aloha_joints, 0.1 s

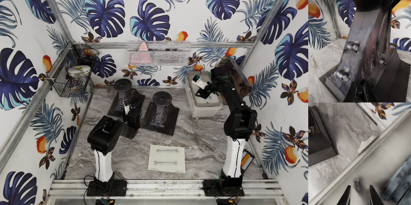R joints 2 127 124 -59 -19 -45, 533 -238 168, 43 34 -84, 74 -66 11, 28. L joints -22 112 45 50 -48 -13, 459 248 102, 87 44 -20, 45 -89 -2, 10. Camera -131 64 893, 63 0 -78, 0 -100 1
[-0.384, 1.963, 0.781, 0.865, -0.839, -0.222, 0.11, 0.033, 2.217, 2.157, -1.034, -0.336, -0.782, 0.29]

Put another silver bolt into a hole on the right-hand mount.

[-0.386, 1.944, 0.776, 0.851, -0.841, -0.223, 0.00, 0.034, 2.215, 2.111, -1.001, -0.332, -0.772, 0.30]
